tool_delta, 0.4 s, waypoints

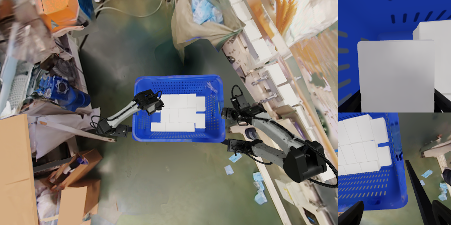R 327 874 87, -4 100 7, 99 5 -15, 93. L -209 1255 229, -2 92 40, 100 4 -5, 83. Camera 1757, -6 99 12, 100 6 0

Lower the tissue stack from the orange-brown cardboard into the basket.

R500500500500500500501 L494488501503501500490
